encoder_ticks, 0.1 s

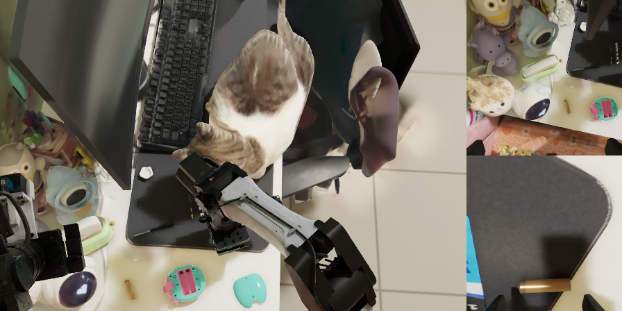R joints 34 123 95 -63 0 112, 337 -7 34, -2 -1 -100, -98 -19 2, 62. L joints 14 76 97 -83 7 11, 275 278 307, 48 -1 -88, 2 -100 2, 95. Camera -2 30 1101, 43 -7 -90, -15 -99 0
2430,3452,3130,1334,2049,3327,62,2209,2915,3150,1106,2131,2170,95

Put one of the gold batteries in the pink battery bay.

2432,3461,3105,1368,2050,3306,61,2209,2915,3150,1106,2131,2170,95
